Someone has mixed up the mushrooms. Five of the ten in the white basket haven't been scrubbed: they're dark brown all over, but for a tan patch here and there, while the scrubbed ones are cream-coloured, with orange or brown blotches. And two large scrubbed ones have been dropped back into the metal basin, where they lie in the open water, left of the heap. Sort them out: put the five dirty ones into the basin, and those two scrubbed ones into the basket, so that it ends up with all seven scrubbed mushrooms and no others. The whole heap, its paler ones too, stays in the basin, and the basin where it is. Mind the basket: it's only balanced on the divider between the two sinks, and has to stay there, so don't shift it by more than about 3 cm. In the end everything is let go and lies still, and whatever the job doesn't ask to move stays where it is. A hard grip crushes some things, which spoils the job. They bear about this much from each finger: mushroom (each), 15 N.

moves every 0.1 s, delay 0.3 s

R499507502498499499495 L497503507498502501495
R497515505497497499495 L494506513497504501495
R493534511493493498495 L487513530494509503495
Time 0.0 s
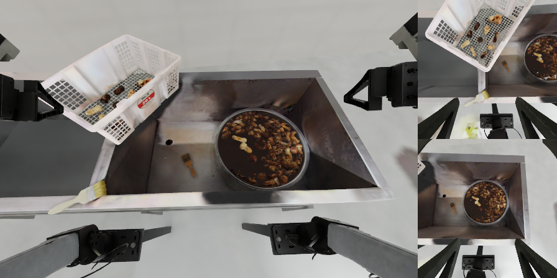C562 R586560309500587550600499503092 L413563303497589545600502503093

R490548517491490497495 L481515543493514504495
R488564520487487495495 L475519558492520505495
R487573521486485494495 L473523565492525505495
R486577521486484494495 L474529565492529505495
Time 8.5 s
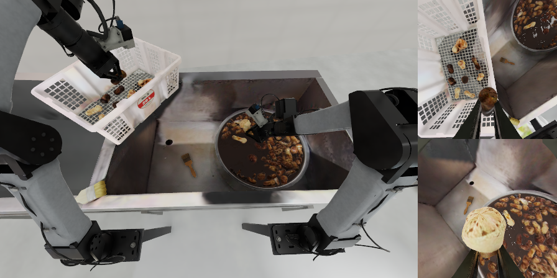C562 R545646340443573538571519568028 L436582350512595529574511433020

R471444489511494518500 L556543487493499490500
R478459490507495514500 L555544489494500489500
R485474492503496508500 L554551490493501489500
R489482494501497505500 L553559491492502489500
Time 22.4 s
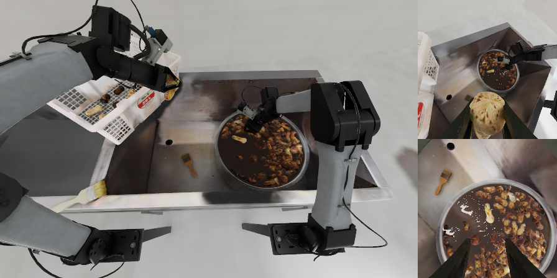C562 R553669359474594521557498582060 L473584349560568542575471441039

R509541495495488485500 L409505522499499527500
R509528490495493489500 L410521517495500525500
R508522487495496492500 L413532512491500522500
R508520484494497494500 L426551503485501518500
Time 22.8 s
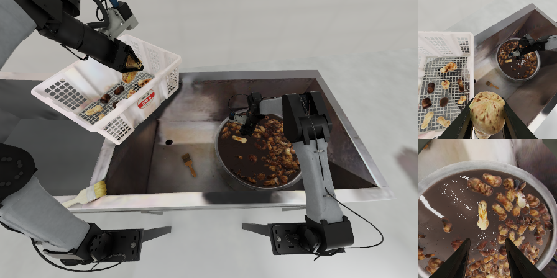C562 R553686364488598513539493592060 L446575354538582543582492444039

R507520482494498495500 L437564497480501515500
R507521482494499495500 L451574488476500513500
R507521481494499495500 L459577484476499512500
R506519483494499496500 L466574479477498511500
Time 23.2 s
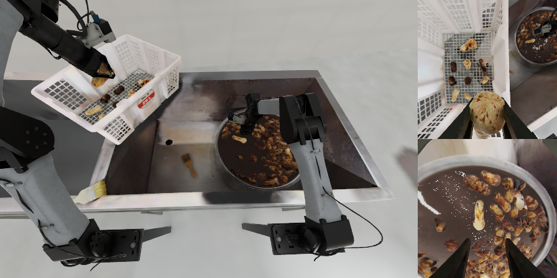C562 R554687366491599514535490593060 L420587356519593530584500445039

R503512487496499497500 L470575476477497510500
R501505493 L476570478482497509500
R500501497 L481564480486498507500
R500501497 L487551483490498505500
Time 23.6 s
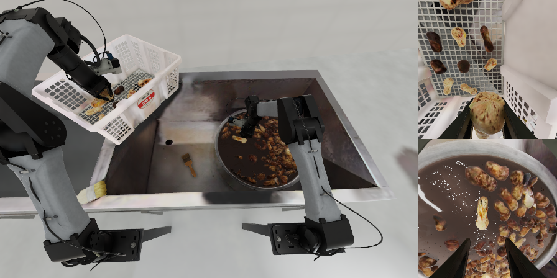C562 R556691363494599510534493594060 L409611351508600505584496446039

R501500498 L491543486493498503500
L493534488495498501500
L495528488496498500500
L495519490496498500500
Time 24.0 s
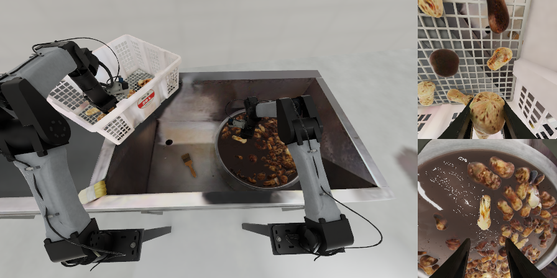C562 R556692362495600509533493594060 L405629348501600494584496446039

R500498501 L495512491496498500500
L495509492497498500518
R500498502 L495508492497498500518
R499497504 L495509492497498500509
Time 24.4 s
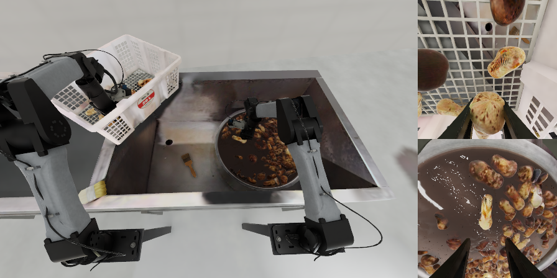C562 R556693361495600508533494594060 L404635347500600493584496446039

R499497504 L495508492497498500500
R499497504 L496508493497498500500
R499497503 L498506496
R499497503 L500504497
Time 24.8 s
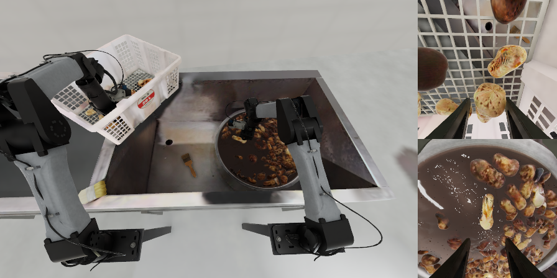C562 R556693360495600507533495594060 L404636346500600492585495447056

R500497503 L501503498
R500498502
R500498502
R500498502
